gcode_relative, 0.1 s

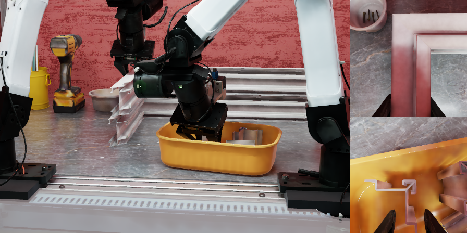R 162 -74 41, 53 -21 -82, -37 -93 0, 35. L 418 122 131, 45 2 -89, 1 -100 -2, 37. Camera -870 -114 351, 96 10 -24, 10 -99 0

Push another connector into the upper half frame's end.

T1 G91 G1 X0.2 Y0.1 Z-0.4 A0.0 B0.0 C0.0 S35.3
T2 G91 G1 X0.0 Y0.0 Z0.0 A0.0 B0.0 C0.0 S0.0
